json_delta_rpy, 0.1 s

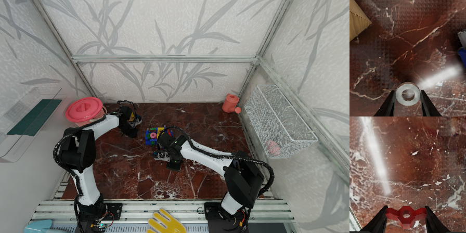R 204 -49 74, 3 14 -99, 98 -20 0, 52. L 418 215 32, 19 -12 -97, -50 -87 1, 31. Camera -53 -57 797, 64 0 -77, 0 -100 0

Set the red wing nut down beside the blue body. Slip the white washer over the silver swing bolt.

{"right": {"position": {"x": 15.9, "y": 1.7, "z": 6.7}, "rotation": {"roll": 5.6, "pitch": -0.6, "yaw": -2.6}, "grip": 0.44}, "left": {"position": {"x": -3.6, "y": -17.7, "z": 13.2}, "grip": 0.22}}
